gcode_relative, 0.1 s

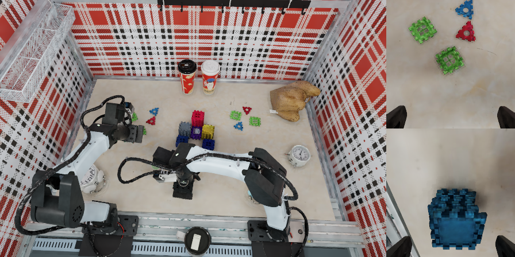R 136 30 69, -1 -2 -100, 100 -10 -1, 87. L 339 266 122, 55 -6 -83, -11 -99 0, 92. Camera -169 -8 942, 54 2 -84, 4 -100 0

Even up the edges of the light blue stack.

T1 G91 G1 X0.2 Y-0.2 Z-10.0 A0.0 B0.0 C0.0 S87.6
